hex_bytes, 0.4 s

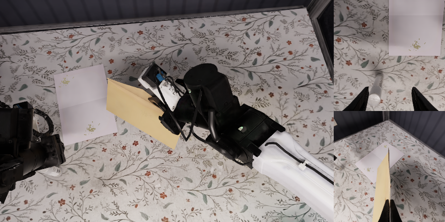R -24 550 225, -70 57 43, 52 0 86, 2. L -284 634 126, -7 94 33, 97 -2 26, 60. Camera 765, 1 94 34, 100 -1 0

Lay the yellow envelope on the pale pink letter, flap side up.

8F47459B77FC825804FFF6B47187A780A86B7F76AA
